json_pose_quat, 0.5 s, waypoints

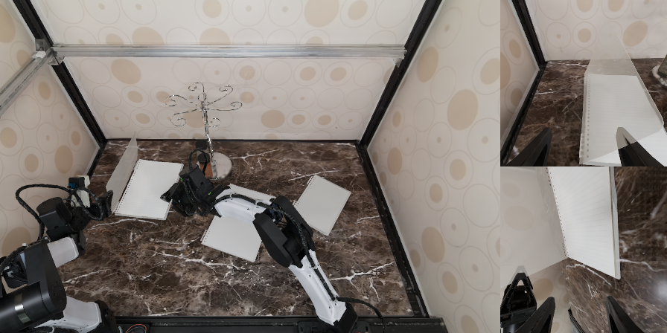R 380 194 93, 26 78 -57, -21 -53 -82, 53. L 381 408 139, 95 -6 -31, -6 -100 0, 67. Camera -124 -57 886, 64 -2 -77, -1 -100 1
{"right": {"position": [0.380, 0.194, 0.093], "rotation": [0.456, -0.873, 0.158, -0.067], "gripper": 0.053}, "left": {"position": [0.381, 0.408, 0.139], "rotation": [0.020, 0.809, -0.025, 0.586], "gripper": 0.067}}

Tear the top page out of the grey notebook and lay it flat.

{"right": {"position": [0.385, 0.192, 0.049], "rotation": [0.427, -0.887, 0.162, -0.065], "gripper": 0.055}, "left": {"position": [0.379, 0.421, 0.099], "rotation": [0.077, 0.807, 0.005, 0.586], "gripper": 0.026}}
